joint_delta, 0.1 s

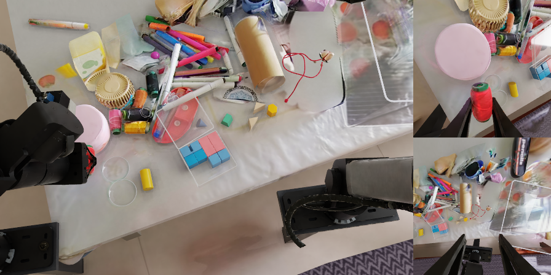R joints -6 74 89 -82 -5 -12, 260 -325 281, 40 4 -92, 12 -99 0, 55. L joints -60 57 32 -43 -9 -51, 129 138 76, 32 -24 -92, -17 -97 20, 33. Camera -107 -52 700, 37 -5 -93, -14 -99 0

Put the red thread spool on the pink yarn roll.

R570461444516497479499 L581532569442525577496
